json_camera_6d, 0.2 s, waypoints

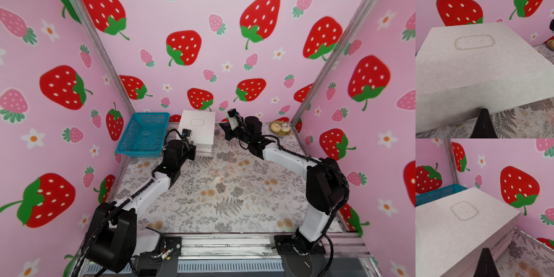R 71 -70 764, -69 -41 59, 71 -53 46, 0. L -83 25 755, 30 -46 84, 95 24 -20, 0. Camera 798, 0 -64 -77
{"right": {"position": [0.071, -0.070, 0.764], "rotation": [-0.130, -0.741, -0.659, 0.709, -0.534, 0.461], "gripper": 0.000}, "left": {"position": [-0.083, 0.025, 0.755], "rotation": [0.112, -0.855, -0.507, 0.948, 0.244, -0.203], "gripper": 0.000}}

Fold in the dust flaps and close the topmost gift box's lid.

{"right": {"position": [0.067, -0.071, 0.789], "rotation": [-0.125, -0.703, -0.700, 0.638, -0.597, 0.486], "gripper": 0.000}, "left": {"position": [-0.084, 0.016, 0.765], "rotation": [0.093, -0.818, -0.568, 0.948, 0.247, -0.200], "gripper": 0.000}}
